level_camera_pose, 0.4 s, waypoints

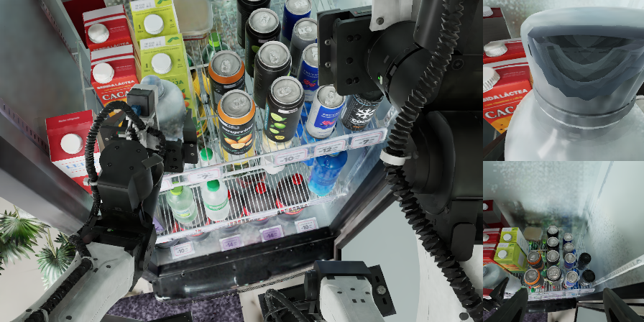R 120 363 291, -10 54 83, 99 -5 15, 74. L -131 639 327, 8 30 95, 100 0 -8, 93. Camera 1210, 0 93 36, 100 0 0
R530591323490554583599495515074 L467660332508530595600500492093

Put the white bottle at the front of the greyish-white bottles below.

R530591323490554584599495515075 L468659332507530595600500493094
